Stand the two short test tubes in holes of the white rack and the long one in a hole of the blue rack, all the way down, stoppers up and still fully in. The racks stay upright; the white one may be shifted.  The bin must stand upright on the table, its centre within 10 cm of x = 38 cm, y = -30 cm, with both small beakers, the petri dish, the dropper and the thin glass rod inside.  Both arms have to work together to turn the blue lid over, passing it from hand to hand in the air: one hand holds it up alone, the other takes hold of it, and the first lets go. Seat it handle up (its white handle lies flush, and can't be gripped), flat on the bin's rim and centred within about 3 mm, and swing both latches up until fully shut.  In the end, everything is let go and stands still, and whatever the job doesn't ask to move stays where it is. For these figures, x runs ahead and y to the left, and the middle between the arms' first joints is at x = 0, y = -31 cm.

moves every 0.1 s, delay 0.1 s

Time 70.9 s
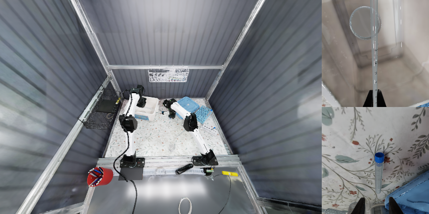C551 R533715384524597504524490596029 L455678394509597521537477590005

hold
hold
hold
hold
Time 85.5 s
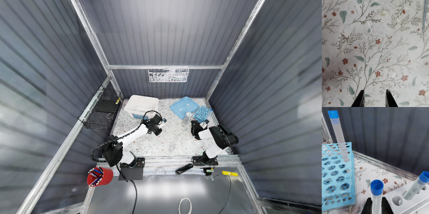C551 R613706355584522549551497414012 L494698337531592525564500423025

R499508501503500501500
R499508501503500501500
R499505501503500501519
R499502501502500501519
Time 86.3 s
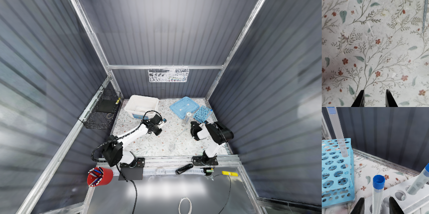C551 R613709355584521549551498414030 L494698337531592525564500423025

R497500494500501500500
R496500488498502499500
R491498485496502499500
R489494484496502498500
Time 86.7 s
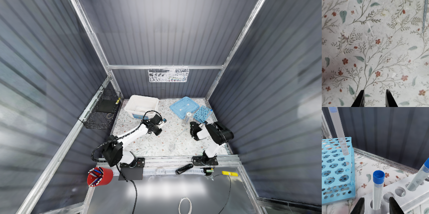C551 R611709353584522550551498414030 L494698337531592525564500423025

R483490487492496499500 L511501504500499500500
R478489489489490500500 L522502508501497499500
R481482495486486501506 L535504511
R483479503485484503506 L546500517503497498500
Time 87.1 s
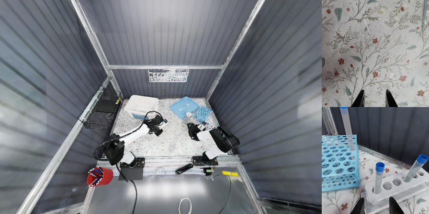C551 R604704351579525556558496419033 L497701336529593522564499423025

R487482507485485503500 L544496519504497496500
R490481514485483503505 L545496519504497496500
R493480518484481503505 L545498517503497497500
R495477520486481504500 L547499516503498497500
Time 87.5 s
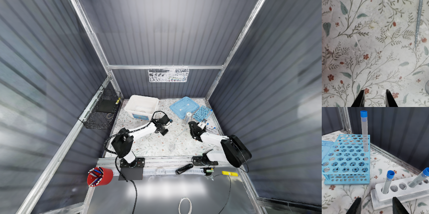C551 R602697353569534563569493428041 L510703339528593523564499423025

R497472523488480505500 L548501514503499497500
R499471525489478506500 L547502513502499498500
R500473524489478506500 L545502513502499498500
R500472524491477506508 L546503512502499498500
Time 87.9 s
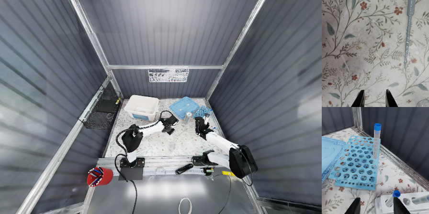C551 R605688360558543569579493439041 L524706341529593523563499422025

R500471524492477506508 L544504511502498498500
R500470523493478506505 L544505510
R501467523495478506500 L544507510
R501468522496478505500 L541508509501499499500
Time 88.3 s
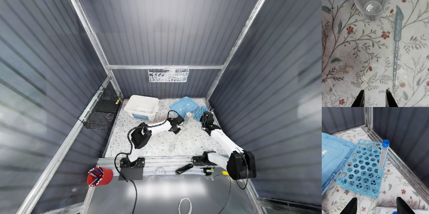C551 R609679366544550574587495451049 L538709344530592523563499422025

R501473520496480505500 L536507509
R496482515496483503500 L524504506
R494484512497485503500 L520503505
R495483511498486503500 L518503505
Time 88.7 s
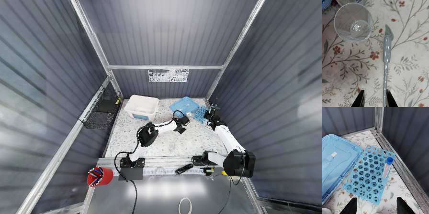C551 R611674370533555577593497462049 L547712345530592523563499422025

R499480511499488502500 L519504505
R500479511501490502500 L517505504502499499500
R498482509501491501500 L513505503
R498485507501492501500 L511501503
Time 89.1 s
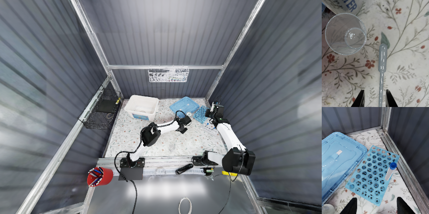C551 R612671373527558577595498468049 L551714346530593523563499422025

R498485507502493501500 L513499505
R500483507502494501500 L514499506
R501481508503494501500 L514501506
R502479509503494501500 L514503504
